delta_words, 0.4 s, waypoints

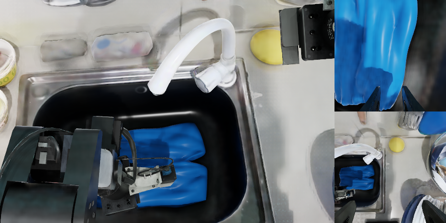R 208 511 369, -3 88 48, 100 -1 8, 92. L -80 904 273, 19 97 15, 20 11 -97, 33. Camera 971, 0 89 45, 100 0 0

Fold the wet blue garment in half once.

L right 11 down 12 near 6 cw 3 tipright 1 close 1
